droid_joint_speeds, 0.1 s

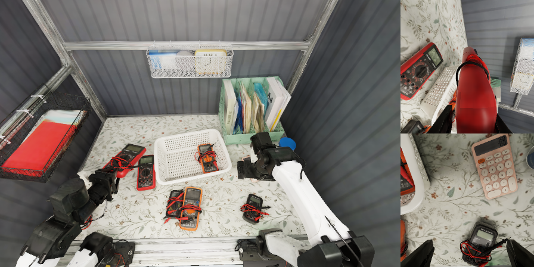R joints 7 71 63 -67 1 12, 247 -275 154, 25 2 -97, -8 -100 -4, 87. L joints -17 26 35 -32 -7 -88, 234 253 231, 90 -17 -39, 37 -14 92, 37. Camera -52 -58 798, 63 -1 -77, -2 -100 0

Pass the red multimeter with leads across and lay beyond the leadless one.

[-0.11, -0.01, -0.05, -0.03, -0.03, 0.04, 0.00, 0.56, 1.02, 0.09, 0.23, 0.10, -0.27, 1.00]
